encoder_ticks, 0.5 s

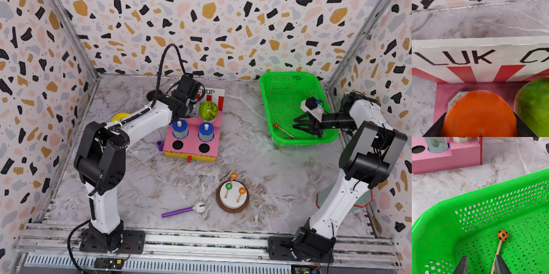R joints -22 125 99 -70 -56 -97, 424 -325 119, 26 79 -55, 95 -31 1, 26. L joints -30 113 88 -27 -18 -16, 473 92 137, 67 -4 -74, -10 -99 -3, 54. Camera -102 14 843, 53 0 -85, 4 -100 2
1800,3466,3175,1248,1413,949,26,1701,3334,3054,1745,1848,1863,54

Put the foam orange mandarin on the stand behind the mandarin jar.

1800,3466,3175,1248,1413,949,26,1734,3322,2974,1863,1869,1888,52
